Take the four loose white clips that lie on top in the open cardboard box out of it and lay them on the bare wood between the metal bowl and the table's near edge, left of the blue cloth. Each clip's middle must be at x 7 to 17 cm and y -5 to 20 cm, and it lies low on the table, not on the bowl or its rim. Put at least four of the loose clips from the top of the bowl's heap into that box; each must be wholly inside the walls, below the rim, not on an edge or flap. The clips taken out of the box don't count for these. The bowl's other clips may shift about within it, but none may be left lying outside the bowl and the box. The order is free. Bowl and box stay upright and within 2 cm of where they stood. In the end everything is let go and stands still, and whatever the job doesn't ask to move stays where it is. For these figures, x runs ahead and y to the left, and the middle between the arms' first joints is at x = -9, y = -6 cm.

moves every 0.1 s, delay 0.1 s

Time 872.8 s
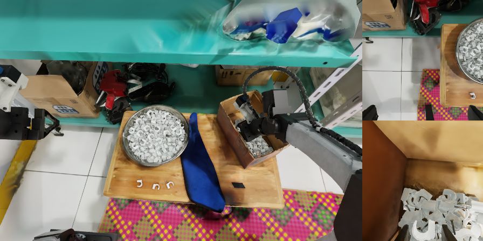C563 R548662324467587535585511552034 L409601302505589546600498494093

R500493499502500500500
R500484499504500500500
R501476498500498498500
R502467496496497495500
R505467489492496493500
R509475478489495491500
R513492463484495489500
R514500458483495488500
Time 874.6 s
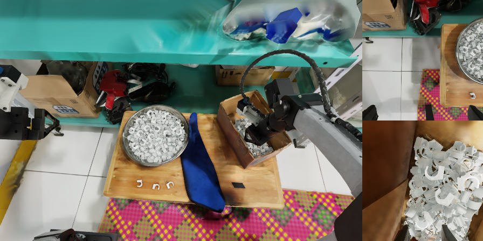C563 R553654311480597510580511559034 L409601302505589546600498494093

R505502488496499496500
R504501489497499497500
R503501490497499497500
R503501491497499497500
R503501491497500497500
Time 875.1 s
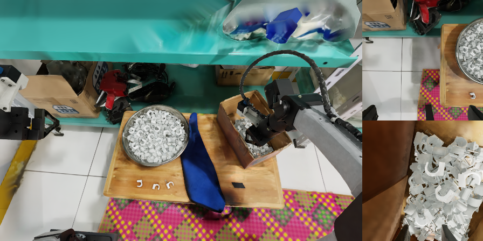C563 R554655310481598508580511559034 L409601302505589546600498494093

R502501491498500498500
R501501492
R501500494
R500498496
R500497498
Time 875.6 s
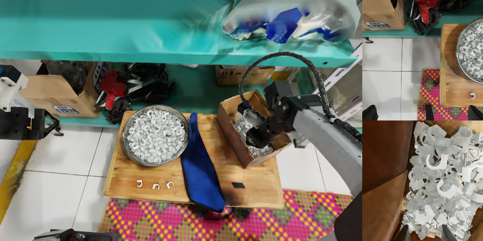C563 R555656308483598506580511559034 L409601302505589546600498494093

R499497499
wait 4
R500508499497500500500
R500513498495500500500
R501518498494500499500
R501521497493500499500
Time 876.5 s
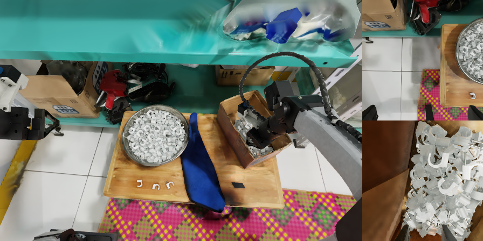C563 R555655308483598506580510559034 L409601302505589546600498494093

R501522498493500499500
R500520498493500500500
R500520498493500500500
R500519499494500500500
R500518499494500500500
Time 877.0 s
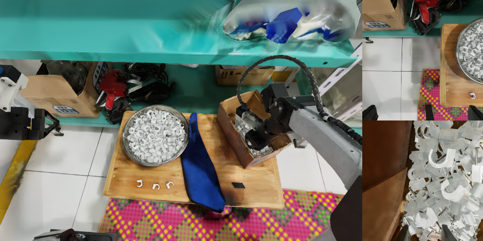C563 R555659307484599501580513558034 L409601302505589546600498494093

R500514500495500500500
R500511501496500500500
R500509501
R500508501
R500507501
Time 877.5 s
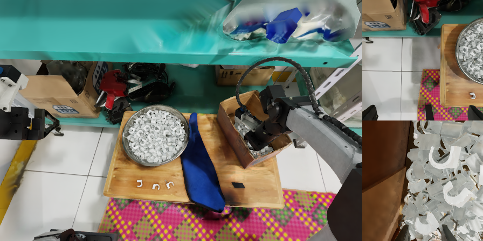C563 R555662307484599498580514558034 L409601302505589546600498494093

R500508501
R500506502
R500502502
R500500502
hold
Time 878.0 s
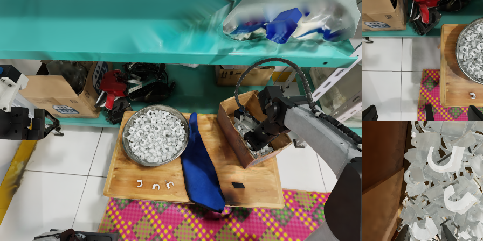C563 R555663307484599496580515558034 L409601302505589546600498494093

hold
R500500501500500500478
R500500501500500500478
R500500501501500500488
R500499500501500500492
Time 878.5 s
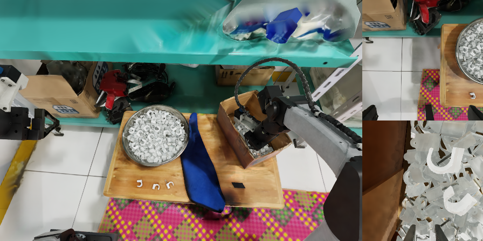C563 R555664307484599496580516558021 L409601302505589546600498494093

R500500500501500500492
R500500500501500500492
hold
hold
hold
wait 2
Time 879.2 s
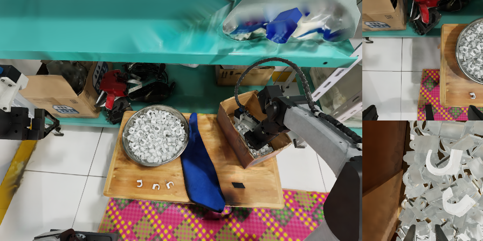C563 R555664307484599496580515558021 L409601302505589546600498494093

R500488499504500500490
R500476499508500501490
R500455501514500501490
R500439504520500502490
R495428503519499502490
R490427499515499502490
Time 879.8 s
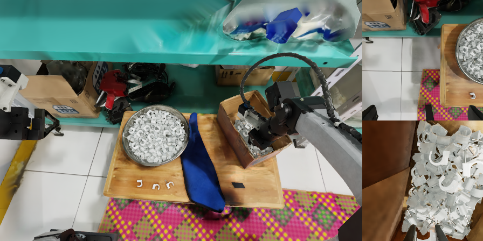C563 R555651307483598511580508559021 L409601302505589546600498494093

R476447494508498502490
R464465491503498502490
R458480485
R471487490
R473489493501503501490
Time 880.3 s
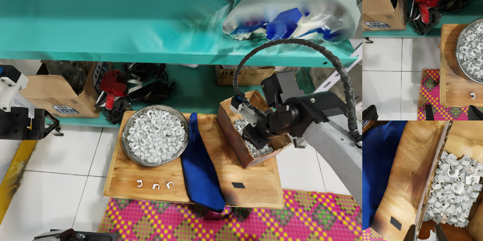C563 R541636303479596517575505566021 L409601302505589546600498494093

R470491494502504502490
R463493493503503502490
R468493495503503502490
R470497496504504502490
R469501496504504502490
